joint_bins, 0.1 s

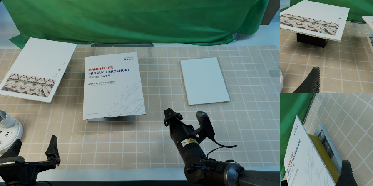R joints 61 87 -26 71 -43 32, 278 -95 109, 85 21 -48, -36 -44 -82, 51. L joints 1 -3 2 -3 15 -2, 180 309 150, 97 7 -22, 9 -99 9, 100. Camera -4 5 732, 52 1 -86, 1 -100 -1

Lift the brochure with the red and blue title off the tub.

132 132 124 132 126 131 126 128 128 128 128 128 128 255
